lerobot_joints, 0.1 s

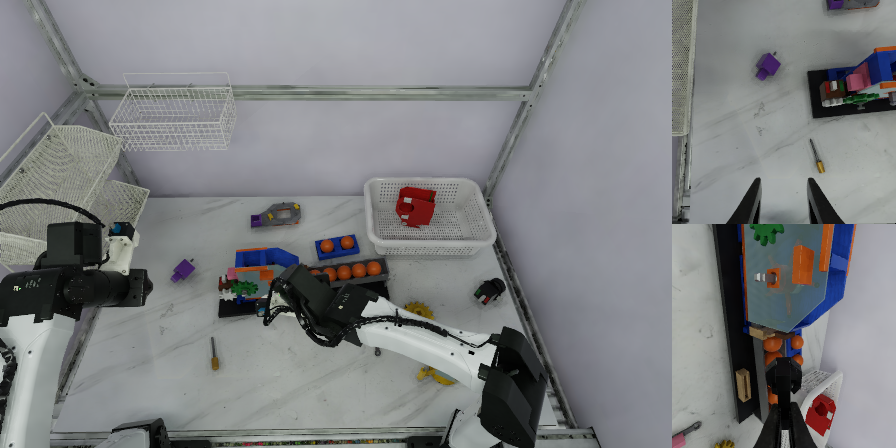R joints 58 90 74 -36 30 -53, 288 -1 195, 71 18 -68, 67 12 73, 7. L joints 7 64 80 -74 4 5, 251 326 269, 52 0 -85, 0 -100 1, 31. Camera -120 -41 891, 65 -2 -76, -2 -100 1
{"right_j1.pos": 58.1, "right_j2.pos": 90.4, "right_j3.pos": 74.4, "right_j4.pos": -36.5, "right_j5.pos": 30.5, "right_j6.pos": -53.4, "right_grip.pos": 8, "left_j1.pos": 7.2, "left_j2.pos": 63.8, "left_j3.pos": 79.7, "left_j4.pos": -74.4, "left_j5.pos": 3.8, "left_j6.pos": 5.4, "left_grip.pos": 33}

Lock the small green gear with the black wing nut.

{"right_j1.pos": 63.1, "right_j2.pos": 92.9, "right_j3.pos": 70.8, "right_j4.pos": -13.8, "right_j5.pos": 42.9, "right_j6.pos": -62.4, "right_grip.pos": 0, "left_j1.pos": 7.2, "left_j2.pos": 63.8, "left_j3.pos": 79.7, "left_j4.pos": -74.4, "left_j5.pos": 3.8, "left_j6.pos": 5.4, "left_grip.pos": 33}
